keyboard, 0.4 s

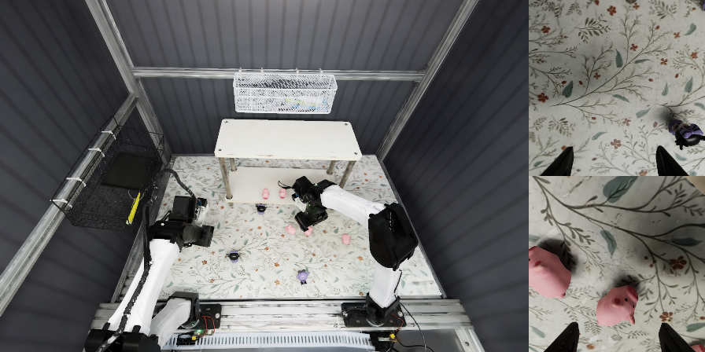R 189 827 429, 3 100 5, 86 -5 50, 65. L -212 743 346, 8 91 41, 98 0 -19, 66. Camera 885, 1 77 64, 100 -1 0

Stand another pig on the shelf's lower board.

R> d2 f2 s1 q16
